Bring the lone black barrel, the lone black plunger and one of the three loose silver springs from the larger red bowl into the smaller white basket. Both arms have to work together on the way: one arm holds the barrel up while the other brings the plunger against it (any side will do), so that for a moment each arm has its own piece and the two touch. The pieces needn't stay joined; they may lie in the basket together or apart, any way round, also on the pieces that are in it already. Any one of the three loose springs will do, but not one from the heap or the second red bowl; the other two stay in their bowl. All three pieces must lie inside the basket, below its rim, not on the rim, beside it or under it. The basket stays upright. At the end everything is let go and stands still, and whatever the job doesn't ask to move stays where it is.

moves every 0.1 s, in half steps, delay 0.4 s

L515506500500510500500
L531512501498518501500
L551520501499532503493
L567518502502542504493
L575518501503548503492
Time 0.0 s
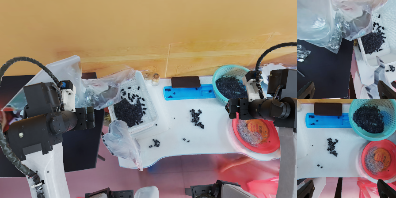C563 R580639318498589546600499505094 L442636307495588546599500511093

L580516503505552502495
L583518504507554501493
L583520504506554499495
L583518504506554499493
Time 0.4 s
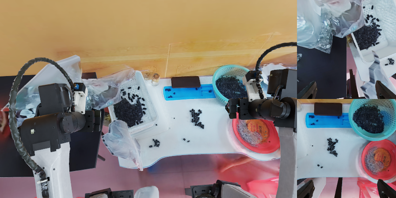C563 R580639318498589546600499505094 L449641307501590543600501496086

L584516505506554499495
L586518505504556500493
L586520505504556500495
L586526505502556499493
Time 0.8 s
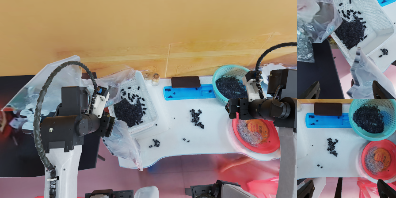C563 R580639318498589546600499505094 L462646306511591540595502469077

L586530505500554500495
L586530505500554500493
L586528505502554499495
L585528503501556497493
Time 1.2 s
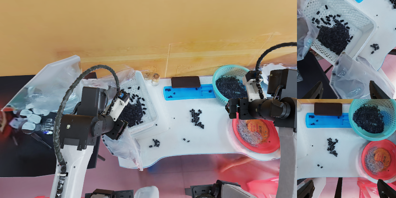C563 R580639318498589546600499505094 L474650306520591537583504444068

L585530503499556498495
L587530502499556498493
L588530499499556498495
L588524499500556496493
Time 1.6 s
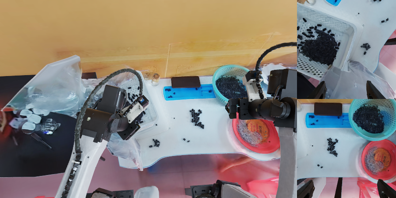C563 R580639318498589546600499505094 L487655307528592529564505424059

L589518501500556496495
L589514503502556495493
L591514502502558495495
L590516498500558496493
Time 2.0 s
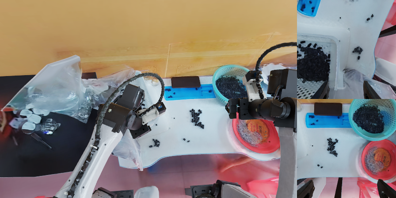C563 R580639318498589546600499505094 L499662306532593517541503409051

L588516499500558496495
L586518496498556496493
L584520490497556497495
L582522487495558498493
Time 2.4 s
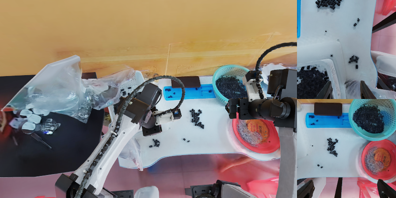C563 R580639318498589546600499505094 L511667307534594507514502401042

L581522485493558499495
L573530482491554500494
L568536480489552501500
L551554477489542501500
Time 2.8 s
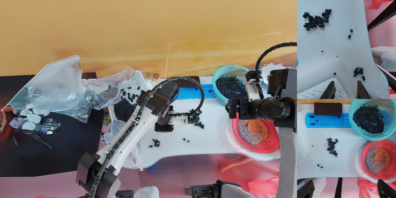C563 R580639318498589546600499505094 L524671309534594498486503401033

L537570476489534501500
L520560477490522498500
L514566483492514497500
L511566486492508497500
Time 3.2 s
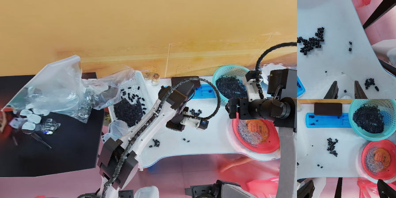C563 R580639318498589546600499505094 L537678310532594490461503408026

L512568488492506497500
L513560490494504496500
L513542490493504494500
L512534488493504494500
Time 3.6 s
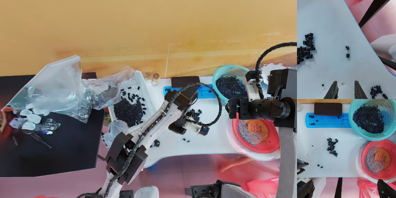C563 R580639318498589546600499505094 L539687309529595485452500412026

L512530488494504496500
L508534483492504497500
L508532483490504498500
L505532482490502498500
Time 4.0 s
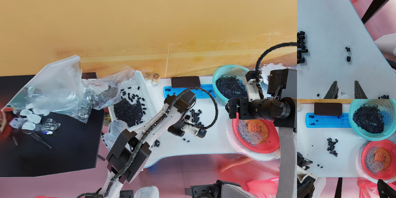C563 R580639318498589546600499505094 L539695309529594485451501413026

L505530482490502498500
L504530480490502498500
L505524482490502498500
L506520484490502498500
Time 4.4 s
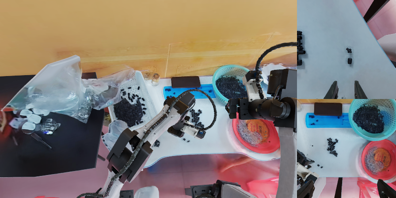C563 R580639318498589546600499505094 L539699310530594485451502413026

L505514482489502501500
L504512480489502501500
L504510480489502501500
L504508480489502501500
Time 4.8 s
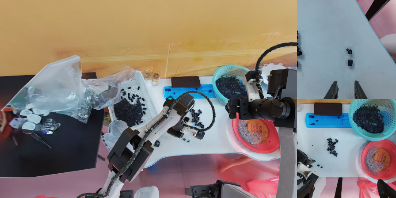C563 R580639318498589546600499505094 L539702310530594486451502413026

L504508480489502501500
L504508480489502501500
L505508482490502498500
L505508482490502498500
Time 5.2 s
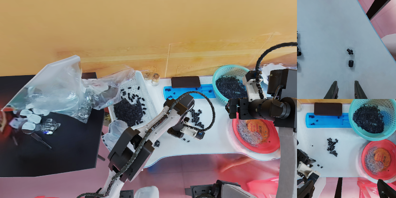C563 R580639318498589546600499505094 L539702310530594486451502413026

L504506485491502500500
L504506485493502499500
L502506486493502499500
L502504486493502499500
L502504486493502499500
L502504486493502499500
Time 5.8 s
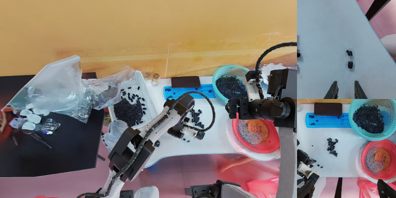C563 R580639318498589546600499505094 L540703309530594485451502413026

L502504486493502499500
L502504486493502499500
L502504486493502499500
L501504488494502501500
L499504489
L498504492
L497500495
L498500496
L497500497
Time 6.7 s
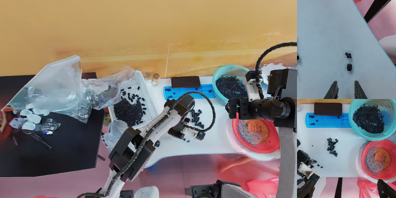C563 R580639318498589546600499505094 L540703308531594483450501413026

L497500497
L497498497
L497498497
L500504496
L504508494
L505510491
L507512492
L507514492
L508516494
L505520496
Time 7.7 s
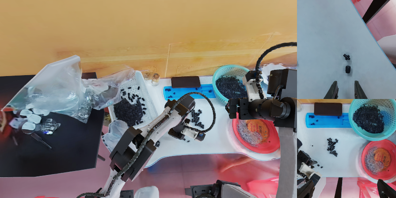C563 R580639318498589546600499505094 L541704307530594482449500414026

L502520499
L500520500
L498518501
L498516501
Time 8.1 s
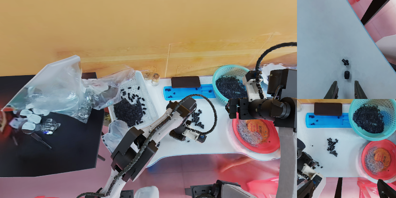C563 R580639318498589546600499505094 L542705306530594481448500415026

L498514501
L498514501
L498514501
L497514499
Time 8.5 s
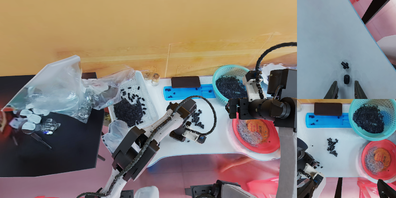C563 R580639318498589546600499505094 L542708306530594481448500415026

L497514499
L497514497
L500500500500500500500
L500500500
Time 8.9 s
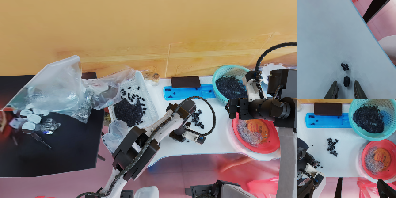C563 R580639318498589546600499505094 L542709306530593481448500415026

hold
hold
L501500502500500500495
L501500502500500500495
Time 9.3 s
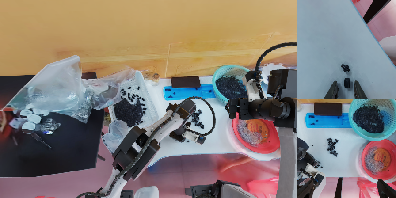C563 R580639318498589546600499505094 L543709306531593481448500415026

L501500502500500500494
L501500502500500500494
L501500502500500500494
L501500502500500500494
L501500502500500500494
L501500502500500500495
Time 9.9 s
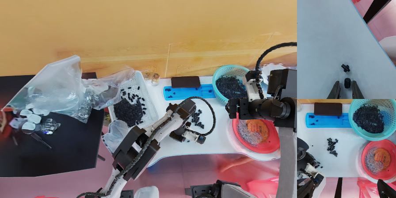C563 R580639318498589546600499505094 L543709306531593481448500415019

L498500501500500500495
L498500501500500500495
L498500501501500502495
L498500501501500502495
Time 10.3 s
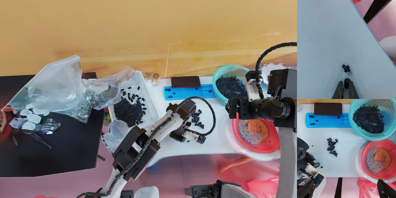C563 R580639318498589546600499505094 L543709306531593481448500415010

L498500501501500502495
L498500501501500502507
hold
hold
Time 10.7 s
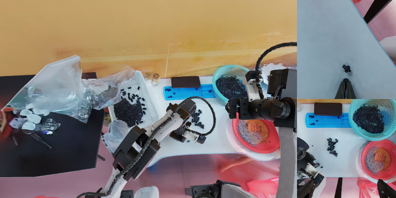C563 R580639318498589546600499505094 L543709306532593481448501415005

hold
R497506497500490500500 L498486501
R491512495499482498500 L498472501500498500500
R486522493499470498493 L496442500499496494500
R479524492500460500493 L496418500499494489500
R482514495503466501500 L496420500499494489500
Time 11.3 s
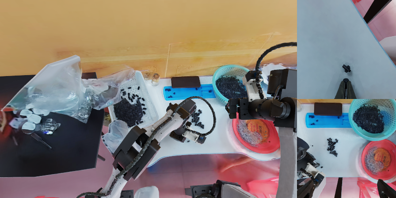C563 R580639318498589546600499506094 L543709306531593481448500415005

R481508498507464501494 L500396500500490480500
R479510497507462501494 L497382503500488476500
R478512495505460502500 L494376501499484474500
R474516496505456502494 L490370502497482469500
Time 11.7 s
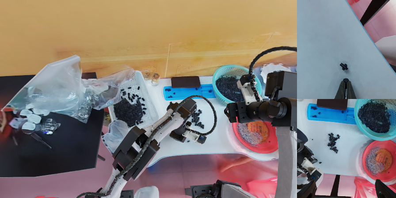C563 R579643316494591541599499517087 L543706305530593480448498415005

R473518495505454502494 L489370501495482465500
R476516496505460502500 L488390499494484468500
R475516494505456502495 L479404498492482464500
R472518493505450502495 L471414498491478460500
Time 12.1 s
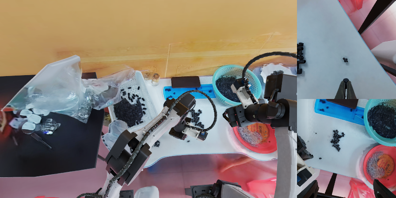C563 R578646315488591540595498533080 L542694306538590481451502413005

R469526490503444501492 L456428500490476454500
R466530489503442501494 L455434507492474449500
R466532487501440502492 L458440513494474443500
R466536487499440503494 L461440516496476443500
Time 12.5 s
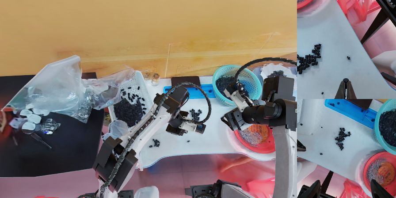C563 R575650314481591536586498550073 L539681306551584482459505409005

R466536487497438503492 L462438518498476439500
R464538484495438504494 L462436518501476440500
R460538481495438504492 L459434517501478440500
R460538476496438506494 L459432517503478439500
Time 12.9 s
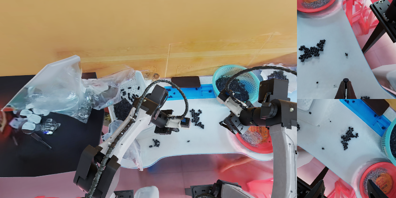C563 R573654313475592531571496570063 L529677307568572485475504403005

R460536476494438507492 L457432517503478439500
R462536476494438505494 L454434515502478442500
R460536475494438505492 L455430516505480443500
R461538472492438506495 L455430516505482445500
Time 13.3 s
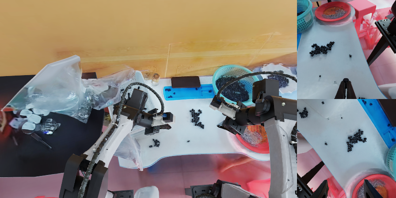C563 R570659312469593522549496587052 L521674309584553494491503400005

R462536471492440506492 L462432513509486452500
R464536470491440504494 L466434511511488457500
R465538468491442504492 L478436506515496471500
R467538467490442502494 L487442501518500481500
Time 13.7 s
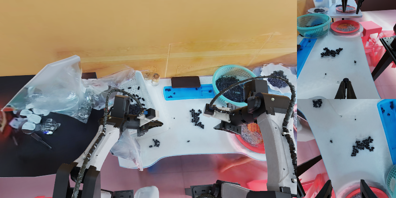C563 R567665311466593512523496597042 L512672312595532506507497400005

R469548466488446503493 L495446498519502489500
R472556467489450501500 L496460495516502492500
R473572470492462502500 L497468493513502494500
R472582478494472501500 L496472491514500496500
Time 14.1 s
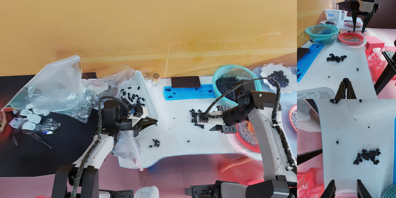C563 R562670309465594501495497600032 L508669314598516513515492401005

R477574484496482502500 L496476491512500497500
R476572491498488501500 L496476491512500497500
R480568494500494500500 L494478492512500497500
R480566494 L496478491512500497500
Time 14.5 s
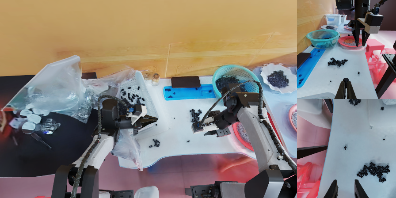C563 R558679306466593490473500596027 L508666314598513513514494401005

R482558495 L495478489512500497500
R488538497 L495480489512500497500
R489532494 L495480489512500497500
R490528492495502503500 L496478491512500497500
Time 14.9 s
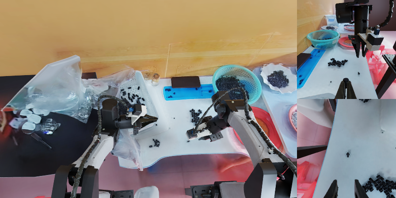C563 R555690304467593488466500594027 L508666315598512513514494401005

R489532485492502502500 L494478492512500497500
R491530484490502502500 L494478492512502497500
R488526484490502502500 L496480491510502498500
R488524484492502502500 L496480491511500499500
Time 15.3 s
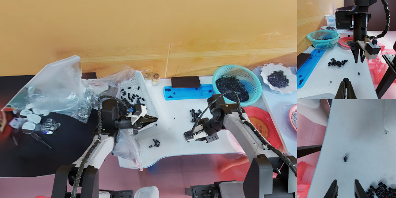C563 R553696305467594490465498594027 L508666314598512513514494401005

R487522482490502502500 L494480492511500499500
R490520483490502502500 L494480492513500499500
R492514484490502502500 L495478494513500499500
R493510481490502502500 L495476494513500499500
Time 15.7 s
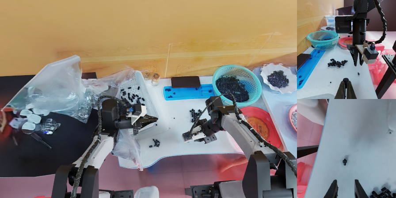C563 R553700305467594490466498594027 L508666314598512513514494401005

R493508479490500502500 L495476494513500499500
R493508479489500501500 L495476494513500499500
R493506479489500501500 L495476494514500498500
R494506478487502501500 L495474494514500498500
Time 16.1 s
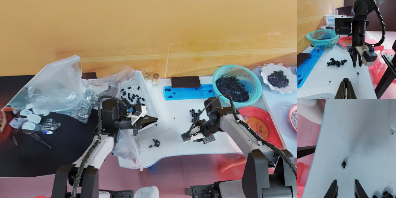C563 R552702306467594491466497594027 L508666314598512513514493401005

R497506479487502501500 L496474495514500498500
R497506479487502501500 L496474495514500498500
R495506480489502501500 L496474495514500498500
R495504480490502502500 L495474494514500498500
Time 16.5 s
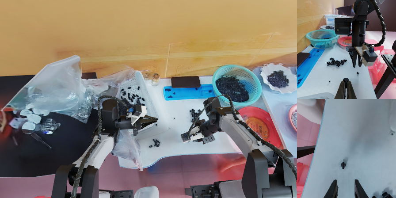C563 R552702306467594491465497594027 L508666314598512513514492401005

R495504480490502502500 L495474494514500498500
R497504479490502502500 L496478495513500499500
R497504479490502502500 L494484496510500498500
R496504478490502502500 L494486496508500498500
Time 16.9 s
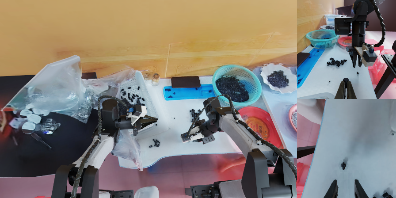C563 R552703306467594490465497594027 L508666314598512513514493401005

R497504479490502502500 L494486496508500498500
R497504479490502502500 L496486495508500498500
R495502480490502502500 L496486495508500498500
R495502480490502502500 L496486495508500498500
R495502480490502502500 L496486495508500498500
R495502480490502502500 L496486495508500498500
R495502480490502502500 L497488497508500498500
R495502480490502502500 L497492497
R496502482490500502500
R496500486492500502500
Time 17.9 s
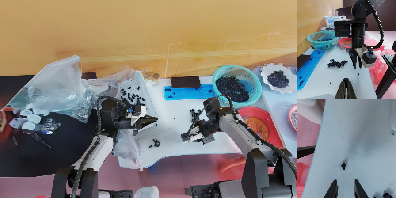C563 R552703305467594490466498594027 L508665314599511513513496401005

R495500489495500503500
R495500489495500503500
R496500491495500503500
R496500491495500503500
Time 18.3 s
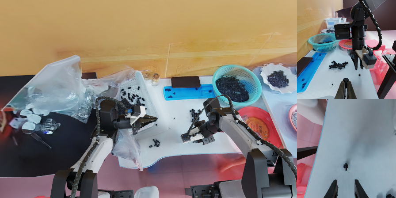C563 R552703304467594489466499594027 L507663314599510513513499401005

R496500491495500503500
R496500491
R491506491
R488510492
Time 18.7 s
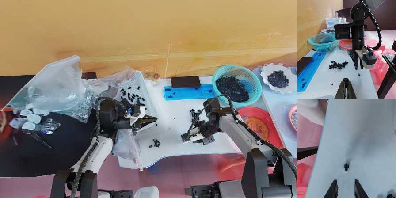C563 R552703304467594489466500594027 L507663313599510513513499401005

R487512495
R487512501
R487514506
R486514509
R491516509
R493518510
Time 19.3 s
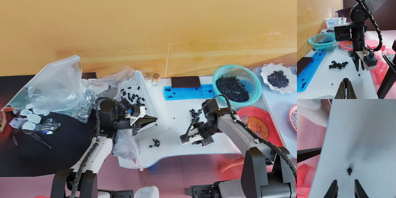C563 R551704303467593485466503594027 L507663313599510513513499401005

R495514509
R495512509
R495510509
R495512509
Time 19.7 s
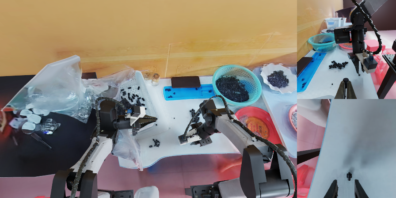C563 R550706302467593485466503594027 L507663313599510513513499401005

R496512506
R496512506
R496510506
R497510508
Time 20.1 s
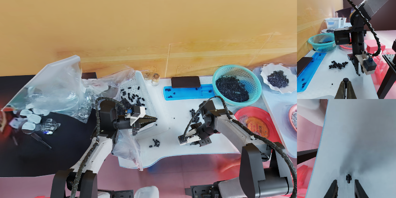C563 R550708303467593485466503594027 L507663313599510513513499401005

R497512508
R496512506
R496512506
R500500500500500500500
